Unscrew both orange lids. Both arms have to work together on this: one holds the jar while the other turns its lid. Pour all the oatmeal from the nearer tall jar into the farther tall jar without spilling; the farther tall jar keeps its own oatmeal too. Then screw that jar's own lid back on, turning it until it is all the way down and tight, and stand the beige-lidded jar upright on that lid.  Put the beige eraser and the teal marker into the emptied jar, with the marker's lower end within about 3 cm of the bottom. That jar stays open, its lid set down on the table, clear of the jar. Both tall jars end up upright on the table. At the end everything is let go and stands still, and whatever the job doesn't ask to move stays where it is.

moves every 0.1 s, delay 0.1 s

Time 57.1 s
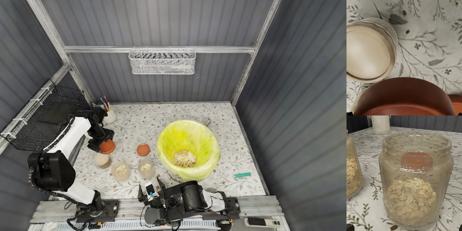C550 R467710306459510591591499541093 L407688346500600499541500591084

R503498501
R501498501
R500498500
hold
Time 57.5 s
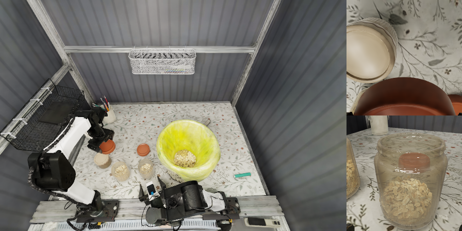C550 R468710306459509591591499541093 L407688346500600499541500591084

hold
hold
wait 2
R498501509500504499500
R496501517501508498500
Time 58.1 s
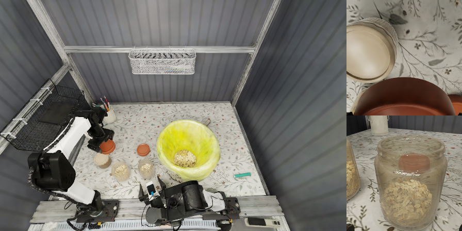C550 R468709306460509591591499541093 L407688346500600499541500591084

R491501525502511499500
R488503527502512499500
R488509527502512498500
R490514527502511496500
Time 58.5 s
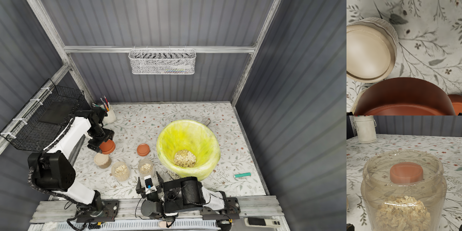C550 R465707315470507595596503530093 L407688346500600499541501591084

R492517524501510496500
R494517522501509495500
R496515513501505496500
R498514506500502495500
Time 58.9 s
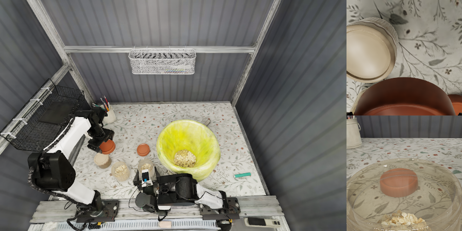C550 R463708323481506598598503519093 L407688346500600499541501591084

R500512500500500496500
R499510499500500496500
R499510499500500496500
R499510499500500497500
R499510499500500497500
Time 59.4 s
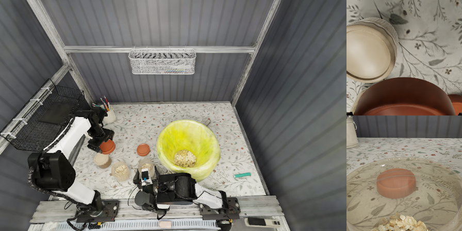C550 R463709324483506598599502517093 L407688346500600499541501591084

R499507499
R499503500
hold
hold
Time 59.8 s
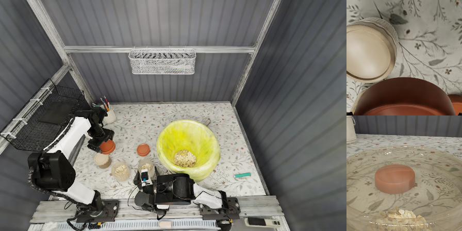C550 R463712324483506598599499517093 L407688346500600499541501591084

hold
hold
R500501500500500500477
R500500500500500500477
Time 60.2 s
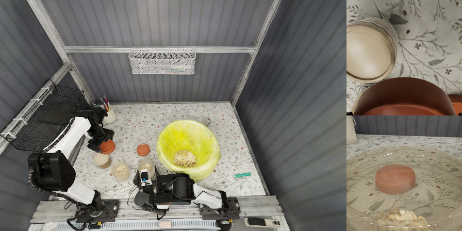C550 R463711324483506598599499517089 L407688346500600499541501591084

R500501500500500500486
R500500500500500500487
R500500500500500500487
R500491500
R499481500500500499490
R494473501501499491490
R489465501502499483490
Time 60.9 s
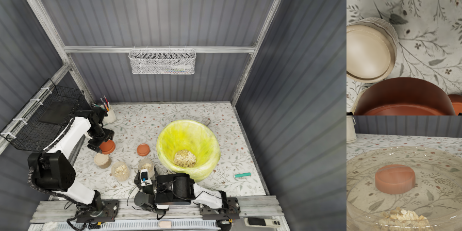C550 R463711324483506598598496517084 L407688346500600499541501591084

R485460502503498478490
R482456502504497476490
R487454501504497473490
R492455501504497471490
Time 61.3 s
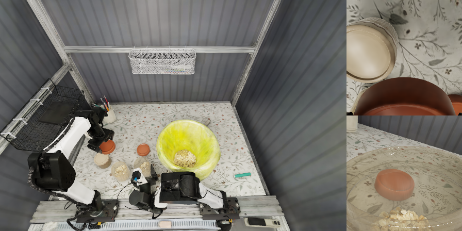C550 R460706324483508598594470518084 L407688346500600499541501591084

R495453501504497471490
R495452501504497471490
R493453501505497471490
R492455501505496471490
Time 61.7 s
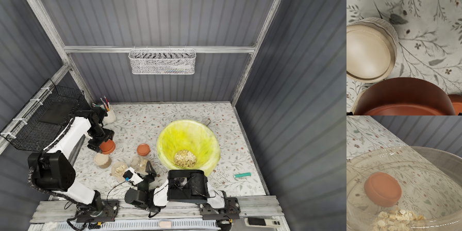C550 R459698324483510598577439519084 L407688346500600499541501591084

R491457501505496471490
R490458501504496471490
R488458501504497472490
R487458501505497472490
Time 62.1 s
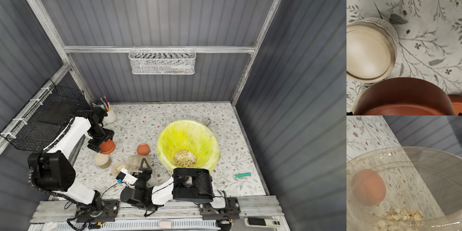C550 R456691324483513598546413519084 L407688346500600499541501591084

R487461501505496472490
R488462501505496472490
R487462500504496475490
R486462500504497477490
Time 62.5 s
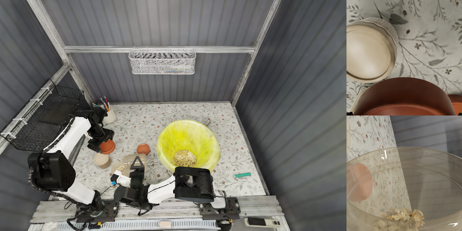C550 R453688324483514598516403517084 L407688346500600499541501591084

R487464500504497479490
R489468500505497480490
R491473500504498483490
R492475499504498486490
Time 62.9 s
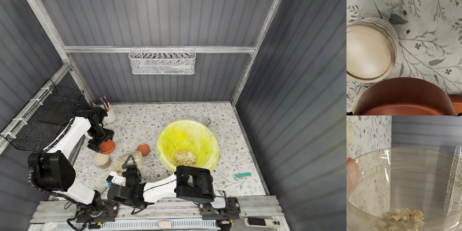C550 R449683324484515597490401514084 L407688346500600499541501591084

R491476499503499489490
R492479500503499490490
R492481500503499490490
R493482500504499490490
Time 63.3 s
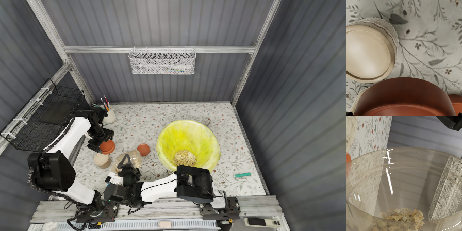C550 R447680324484515597474404511084 L407688346500600499541501591084

R492482499504499490490
R491481499504499490490
R490479499503499491490
R491478499503499492490
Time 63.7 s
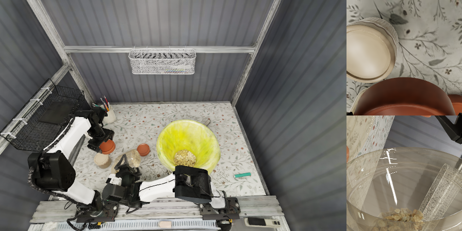C550 R446680324484516598458409508084 L407688346500600499541501591084

R491479498503499491490
R491481497504499491490
R491482497504499490490
R492482497504499490490
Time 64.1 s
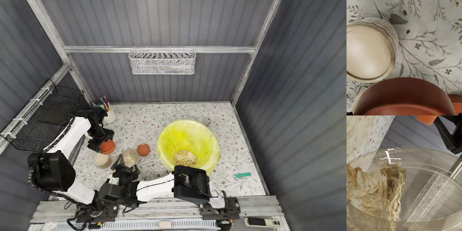C550 R443679324484516598446416505084 L407688346500600499541501591084

R494480497504499491490
R496480497504499491490
R498482497503500495490
R498482497
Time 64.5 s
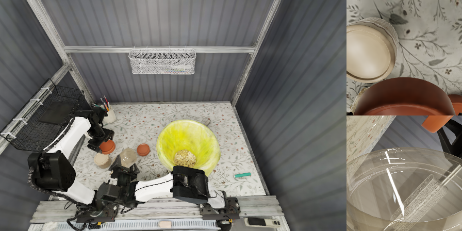C550 R442679324484516598435424502084 L407688346500600499541501591084

R498482498502501502490
R499483498502501504490
R499484498502501504490
R499484498502501505490
